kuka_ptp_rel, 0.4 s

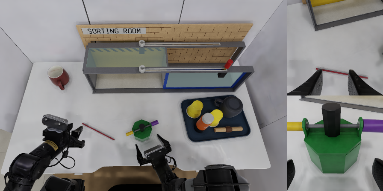R joints 92 107 -25 72 -63 -14, 178 -25 50, 84 38 -39, 41 -91 -1, 99. L joints -17 36 -38 0 49 0, 196 248 210, 68 -21 -70, -29 -96 0, 33. Camera 2 2 868, 45 -1 -89, 0 -100 1

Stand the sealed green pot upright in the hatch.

R: PTP_REL {A1 0.02, A2 0.04, A3 -0.13, A4 0.09, A5 0.05, A6 -0.13}
R: GRIP(99.6)
L: GRIP(34.0)
